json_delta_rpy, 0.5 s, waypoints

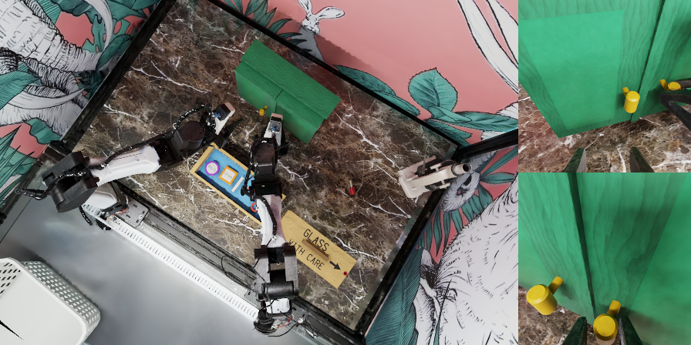R 467 -6 136, 87 32 -38, 34 -94 0, 23. L 414 105 164, 87 -31 -38, -33 -94 0, 33. Camera 203 -116 1229, 10 7 -99, 53 -85 0

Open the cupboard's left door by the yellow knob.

{"right": {"position": {"x": 2.2, "y": -2.7, "z": 0.2}, "rotation": {"roll": 0.0, "pitch": -0.1, "yaw": -0.5}, "grip": 0.09}, "left": {"position": {"x": 0.0, "y": 0.0, "z": 0.1}, "grip": 0.37}}
